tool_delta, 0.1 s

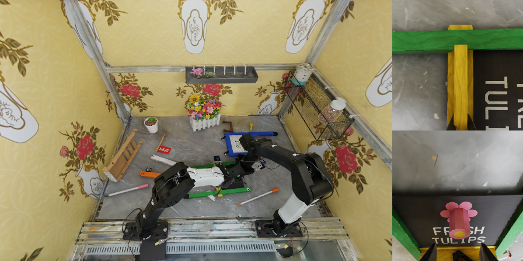R 218 824 407, -28 96 -5, 11 -2 -99, 42. L 103 858 390, -6 87 50, 99 0 12, 10. Camera 889, -1 76 65, 100 1 0

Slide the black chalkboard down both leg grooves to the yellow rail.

R502501494501501499501 L500500500500500500490
